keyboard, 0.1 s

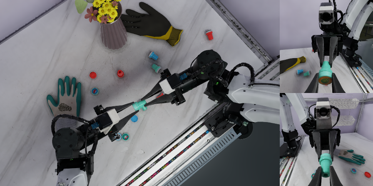R 21 573 81, -89 4 -46, -46 0 89, 16. L -22 574 58, 87 1 50, 49 3 -87, 24. Camera 773, 0 98 18, 100 0 0

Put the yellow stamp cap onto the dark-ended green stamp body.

R> w1 x15 L> a2 w1 z14
